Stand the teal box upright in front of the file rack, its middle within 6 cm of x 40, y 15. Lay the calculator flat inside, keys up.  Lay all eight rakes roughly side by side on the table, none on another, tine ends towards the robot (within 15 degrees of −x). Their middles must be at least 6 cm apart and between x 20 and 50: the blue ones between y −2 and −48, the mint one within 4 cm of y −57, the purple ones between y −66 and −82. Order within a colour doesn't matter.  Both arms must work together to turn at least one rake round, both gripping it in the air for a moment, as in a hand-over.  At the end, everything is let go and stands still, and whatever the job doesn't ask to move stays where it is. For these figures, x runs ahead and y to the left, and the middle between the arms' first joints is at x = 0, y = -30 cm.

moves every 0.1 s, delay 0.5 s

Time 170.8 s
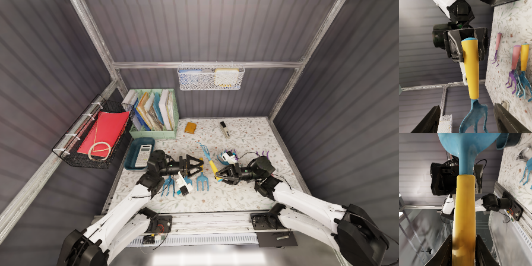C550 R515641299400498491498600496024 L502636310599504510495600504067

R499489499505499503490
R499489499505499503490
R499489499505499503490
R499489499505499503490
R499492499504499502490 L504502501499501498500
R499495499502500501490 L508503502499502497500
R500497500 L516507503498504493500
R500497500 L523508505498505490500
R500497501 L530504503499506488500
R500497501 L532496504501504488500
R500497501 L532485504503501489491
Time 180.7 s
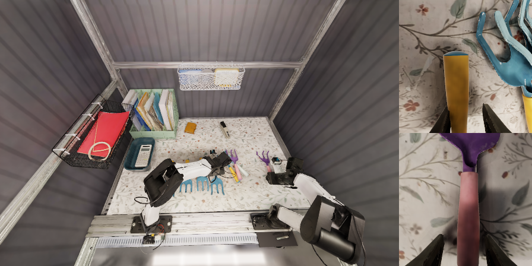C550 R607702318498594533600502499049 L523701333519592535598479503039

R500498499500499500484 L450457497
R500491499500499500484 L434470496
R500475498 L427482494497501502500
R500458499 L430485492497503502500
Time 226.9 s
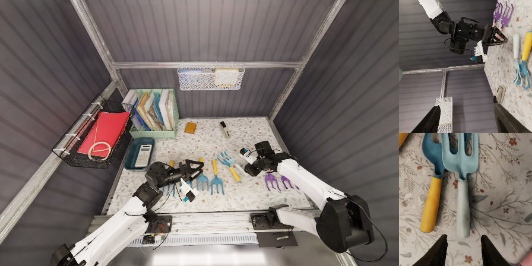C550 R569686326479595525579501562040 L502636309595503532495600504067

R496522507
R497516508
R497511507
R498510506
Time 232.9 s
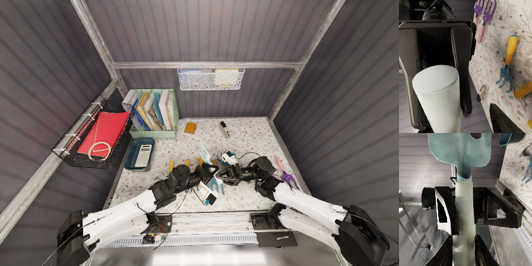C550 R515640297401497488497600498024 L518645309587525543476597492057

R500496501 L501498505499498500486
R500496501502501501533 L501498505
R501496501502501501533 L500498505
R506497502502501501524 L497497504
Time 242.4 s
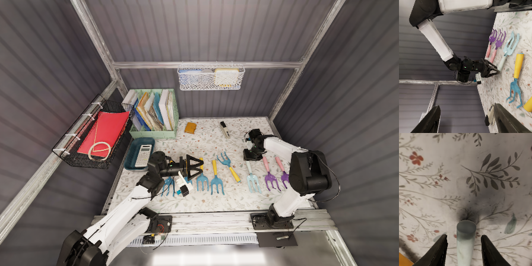C550 R576693347494599510600506503040 L502637310599505511496600495067

R465505447511483499500 L500499502
R472510461511487500500 L500500502
R486515480508495500500 L500499502
R495518491505499500500 L500500502
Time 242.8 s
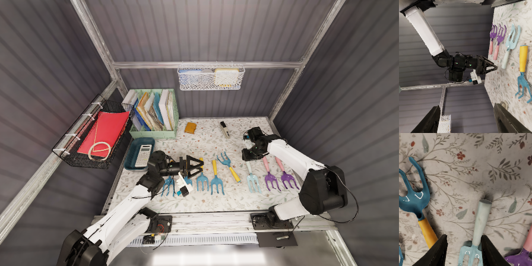C550 R565681335491598519597504522040 L502636310599504510496600503067

R501514499504503500500
R501509500503503499500 L500499502
R501506500502502499500 L500499502
R501505498
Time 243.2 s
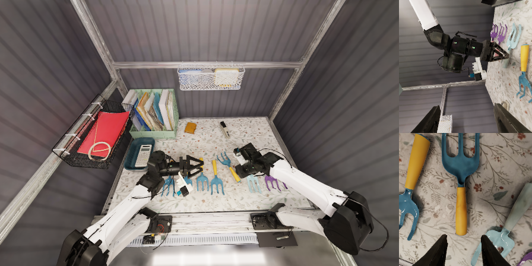C550 R554683319485596526590502543040 L502636310599504510496600504067

R502505497
R503505496
R503506496
R503506496 L500499501
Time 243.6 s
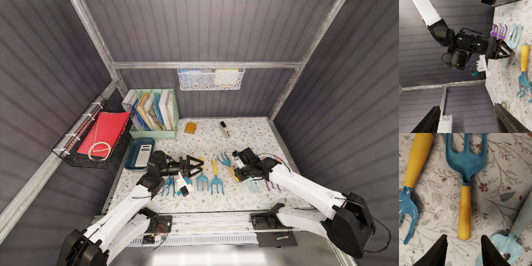C550 R553685319485595528590502543040 L502636310599504510496600504067

R503506496 L499498501
R503506496
R503506495
R503505496
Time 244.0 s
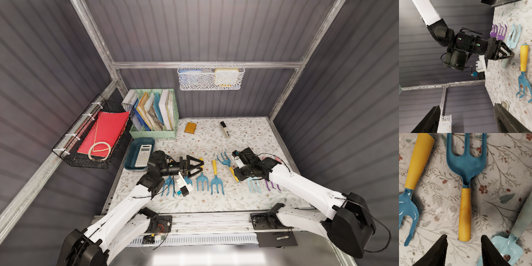C550 R553685320485595529590502543040 L502636310599504510496600504067

R502503497
R502502498
R502502498
R501502498
R501501498
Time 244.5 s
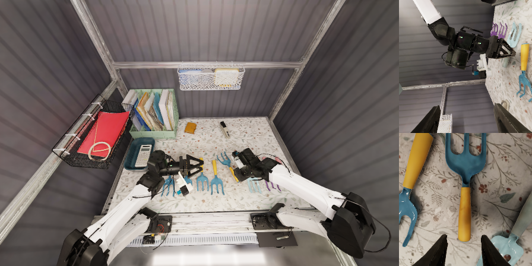C550 R554686319486595528590501543040 L502636310599504511496600504067

R501501498
R501502498
R501502498
R501501498
R501501498
R501502498
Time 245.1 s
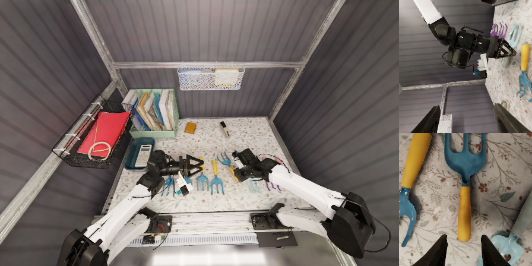C550 R554686319486595529591501542040 L502636310599504511496600504067

R501506498
R501510498500501500500
R500520498501502500510
R499527498501502500510
R499531500501502500505
R498530502
R497522505
R497515505503501502500
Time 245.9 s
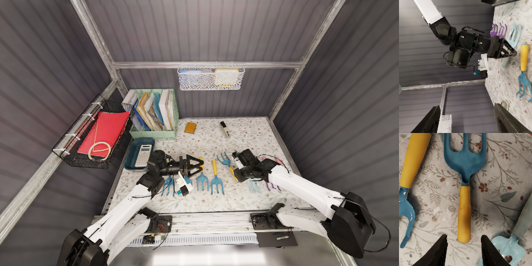C550 R554688319486595529591501542045 L502636310599504511496600503067

R497510505503501502500
R498510503
R499510501
R500510500
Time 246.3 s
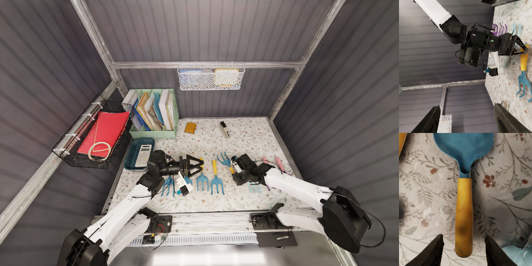C550 R554698317487595528591500541050 L502636310599504511496600503067

R501509499500501499460
R501508499500501499460
R501506499499501499477
R501506498499501499484
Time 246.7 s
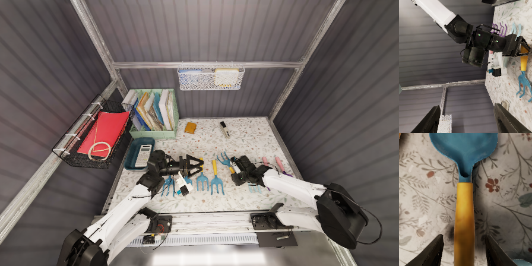C550 R553701319486594530591501541050 L502636310599504511496600503067

R501500498499501499484
R502494498499501499484
R502479497
R502464497
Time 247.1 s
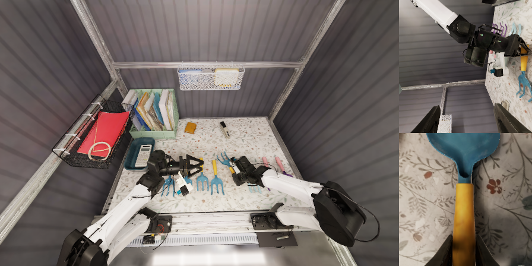C550 R553702319486594531591501541024 L502636310599504511496600503067

R501451497
R500445497500501501490
R494451494499504508490
R488458491497507516490
R473464490496511531490
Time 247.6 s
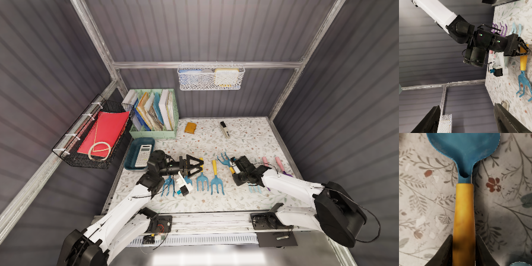C550 R553696319486594530591501541024 L502636310599504511496600504067

R458465492495513544490
R447460493493513555490
R442457492491511561490
R440449488487505564490
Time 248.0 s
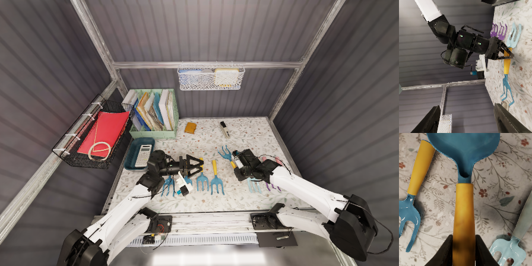C550 R551681319478592534592508537024 L502636310599504511496600504067

R439439486486500566490
R443429480483491564490
R448422473483484562490
R457421466484476555490
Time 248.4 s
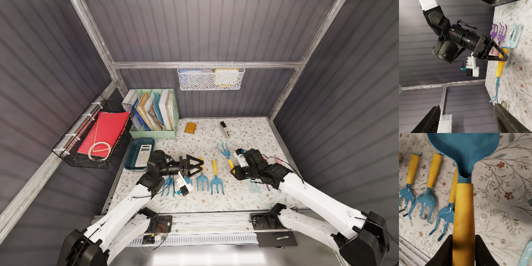C550 R538673316443575534582552523024 L502636310599504511496600504067

R466423461486472548490
R475434462491472537490
R484445464495474529490
R492458473499481520490
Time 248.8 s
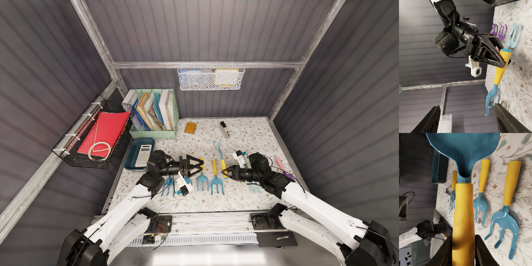C550 R523659310410537522540591508024 L502636310599504511496600504067

R497470480502487514490
R500479486503492509490
R501487490504494506490
R500492492503496504490
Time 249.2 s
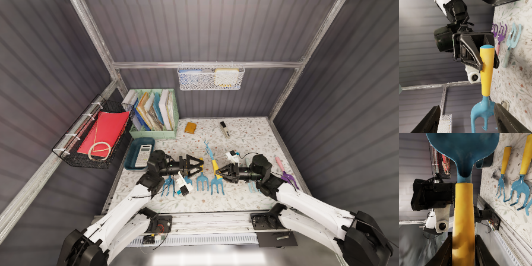C550 R515646303400508501508600499024 L502636310599504511496600504067

R500494494503497503490
R500495494503497502490
R500496495503497502490
R501496495503498502490
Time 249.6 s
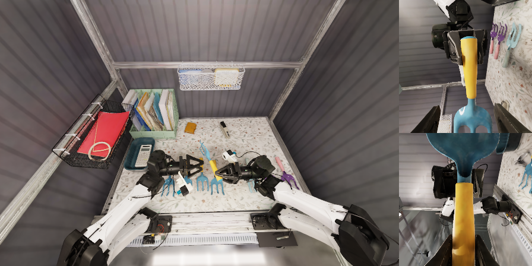C550 R515640300400498493498600498024 L502636310599504511496600504067

R500496495503498502490
R500496495503498502490
R501496495503498502490
R501496495503498502490
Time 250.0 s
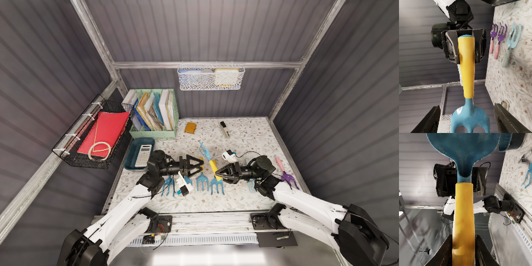C550 R515639300400497492497600498024 L502636310599504511496600504067

R501496495503498502490
R500496495503498502490
R500496495503498502490
R500496496503498502490
R501496496503498502490
R501496496503498502490
R501497497502499502490
R500497497
R500497497
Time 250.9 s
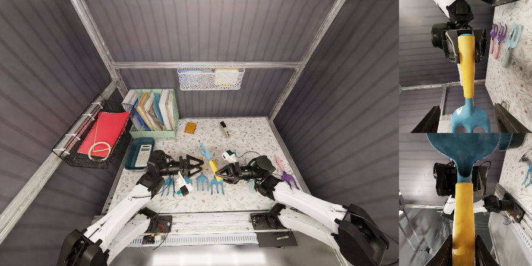C550 R515639300400497491497600498024 L502636310599504511496600504067

R500497498
R500497498502499501490
R500497498503499501490
R500497498
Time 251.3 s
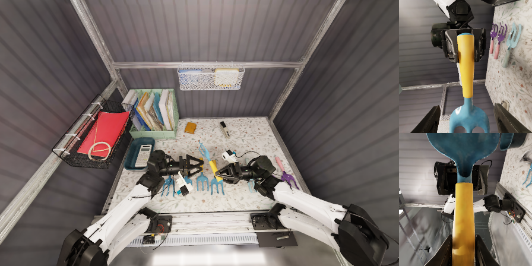C550 R515639299400497491497600499024 L502636310599504511496600504067

R500497498
R500497498
R500497498
R500498498502499501490 L505501500498500502500
R500499499501500501490 L510501499497500504500
L522503499494500508500
L531509500491499511500
L536516503490498511491
L536521506491496510491
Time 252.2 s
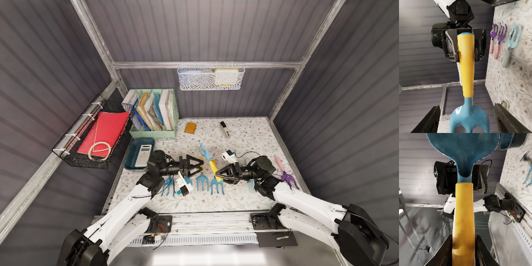C550 R515639299401497490497600499024 L502636310599504511496600504067

L528520508494495507492
L522515508496495505500
L512508508498495502500
L508502506499497501500
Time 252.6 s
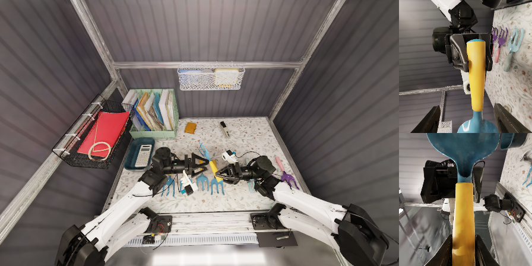C550 R515639299401496490496600500024 L510633309599510507490600501064

L505501504499498500460
L505501502499499500460
L504503501499499500469
L505502501499499500486
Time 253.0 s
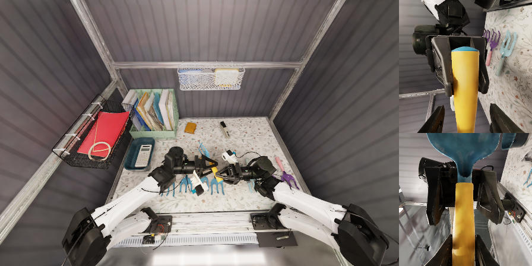C550 R515639299401496490496600501024 L518639310598517509484599495057

L505503501499499500487
L505503501499499500487
R501501500499500499533 L505503501
R501501500499500499533 L505503501
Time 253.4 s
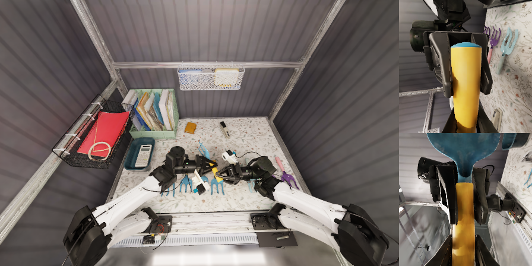C550 R515639299401496490496600501024 L518638311598517510484599496021

R508501501499500499524 L498501500
R515502502 L489499499
R530505508501504498500 L477496499496499500490
R541509516502508496500 L468496497492498501490
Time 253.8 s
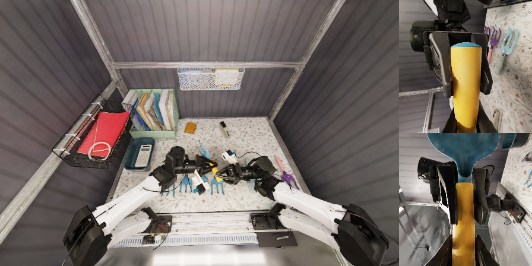C550 R515639299401496490496600501032 L518638311598517510484599495021

R548515530508519491500 L478502501478494503490
R548520541513527486500 L492510504464491505490
R550529549516534478500 L510517513450485507490
R552534555517537472500 L519520521442479509490
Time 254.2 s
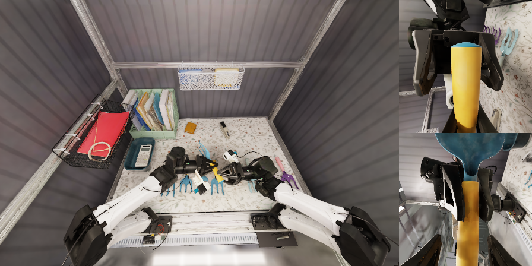C550 R519638300400495492495600502055 L517638312598517512484599495021

R559537555517537463500 L525525522438473510490
R565540552516536455500 L525529523437469511490
R572542543512531447500 L523532522438464512490
R577544535507526441500 L522533523440460513490
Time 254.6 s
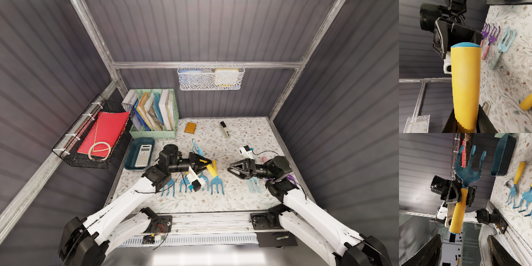C550 R534641311402502519505599516055 L512637316596522517483594470021

R582545524500518437500 L521536521443456513490
R585546516493513435500 L520538519445453514490
R580542504487506439500 L518542516449449515490
R573536496484501443500 L517543515452446516490
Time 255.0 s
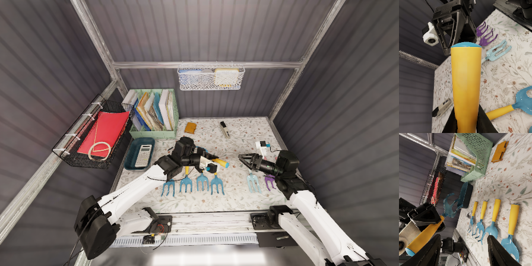C550 R551649328422527557547585523055 L523643324588543521490559420021

R559526490485498454500 L515545512458442516490
R547518489486497463500 L513546510463440517490
R533511489490498475500 L509549508469436517490
R523506491492499484500 L507550506475434518490
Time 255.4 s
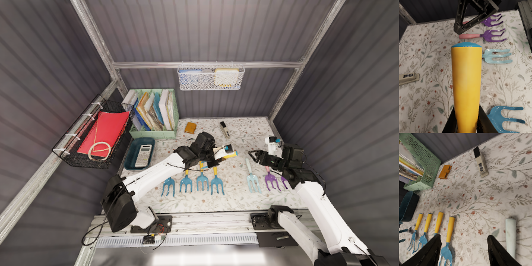C550 R574661338461562568589544510055 L533653332572565525524511404021

R515502493495500491500 L502552504482435518490
R510499495496500495500 L497554502487437518490
R507498497497501497500 L488558500492450516490
R506497497497501498500 L481560499495462515490
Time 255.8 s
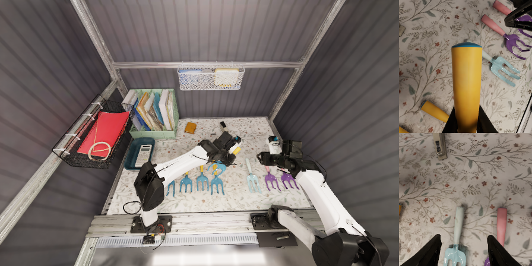C550 R588668337488580559599508509055 L544665336547583529570484431021

R506497498498501499500 L476555499497476512490
R505497498 L481546501499486509490
R505497498 L486535501501493506490
R504497498 L489528501501497505490
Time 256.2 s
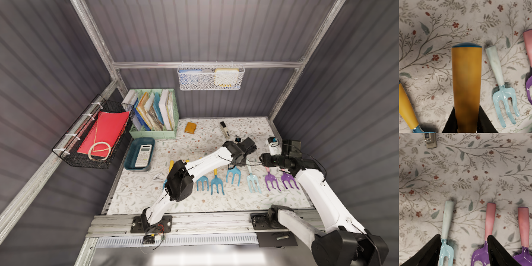C550 R591669336492582557599502510055 L551680337520592534597486482021

R504497498 L491521501501499505490
R504497498 L491515501501499505490
R504497498 L491511501501499505490
R504497498 L489512500500500506490
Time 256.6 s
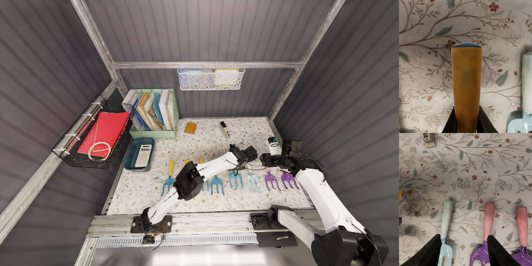C550 R591669336493582557599501510055 L547694336507594533600492502020

R504498498 L487512499500500507490
R502499498 L487513498500500508490
R501501498 L486513498499500508490
L486513498499500508490
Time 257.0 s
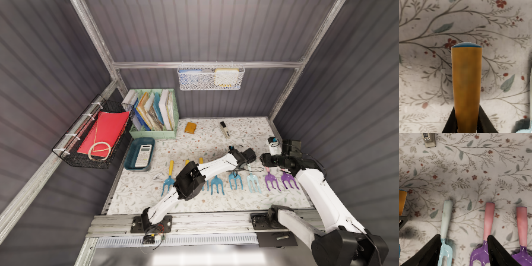C550 R591669336493582557599501510055 L548696337508594534599490503020

L487512498499500508490
L487513498499500508490
L487512498499500508490
L487512498499500508490
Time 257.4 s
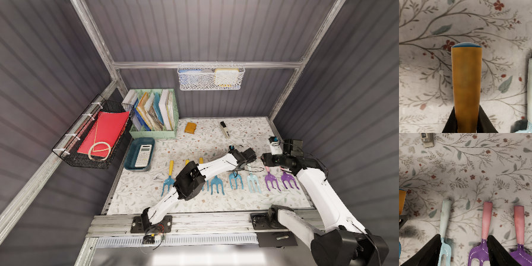C550 R592668335494583556600501510055 L548696337508593534599490503020

L487512498499500508490
L487512498499500507490
L487512498499500507490
L488510498499500507490
L488510498499500507490
L488510498499500506490
L490509499500501506490
L490508499500501505490
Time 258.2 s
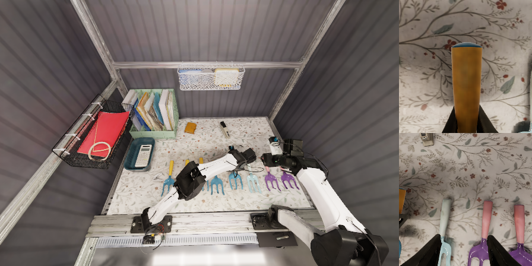C550 R592669335494583555600501510055 L548696337508594534600491503020

L490508499500500505490
L490508499500500505490
L491507499500500505490
L491507499500501505490
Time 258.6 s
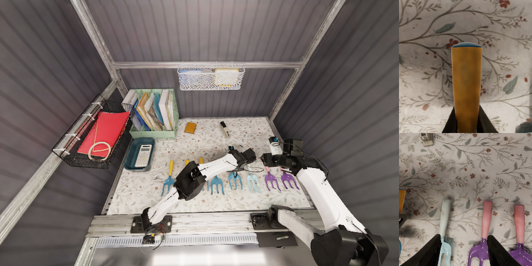C550 R592669335494583555600501510055 L547697337506594534600492503020

L491508499499501505490
L491508499499501505490
L491508499499500505490
L491507499499500505490
L491507499499501505490
L491507499500501505490
L491507499500501505490
L491507499500500505490
L491512499499500505490
L491517498499501505490
L492520498499501505490
L491523498499501505490
L492522499499500505490
L492520499500500504490
L492517499500501504520
